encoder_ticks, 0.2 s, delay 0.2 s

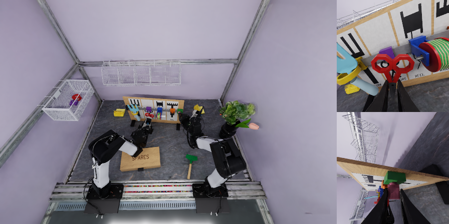R joints 17 92 38 45 -9 72, 434 -150 175, 89 41 -17, -2 -33 -94, 23. L joints -38 115 40 76 -32 20, 423 79 138, 99 -12 0, -11 -94 -33, 17. Camera -120 -66 886, 63 0 -77, -1 -100 -1
2241,3095,2477,2557,1950,2866,23,1610,3354,2504,2911,1686,2276,17

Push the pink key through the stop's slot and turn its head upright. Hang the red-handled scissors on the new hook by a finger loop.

2235,3191,2418,2827,1923,3078,16,1610,3354,2504,2911,1686,2276,10
